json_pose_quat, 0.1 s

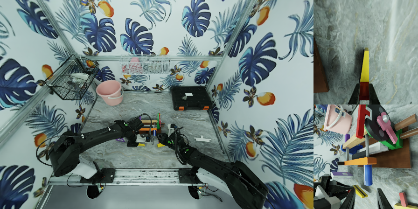R 230 -81 102, 59 67 -45, 6 -59 -80, 34. L 193 78 58, -2 -15 -99, -100 3 2, 14. Camera -56 -61 808, 63 0 -78, 0 -100 0
{"right": {"position": [0.230, -0.081, 0.102], "rotation": [0.436, -0.843, 0.114, -0.294], "gripper": 0.034}, "left": {"position": [0.193, 0.078, 0.058], "rotation": [0.061, 0.694, -0.715, 0.048], "gripper": 0.014}}

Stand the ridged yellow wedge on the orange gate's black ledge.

{"right": {"gripper": 0.035}, "left": {"position": [0.207, 0.072, 0.110], "rotation": [0.058, 0.692, -0.716, 0.068], "gripper": 0.000}}
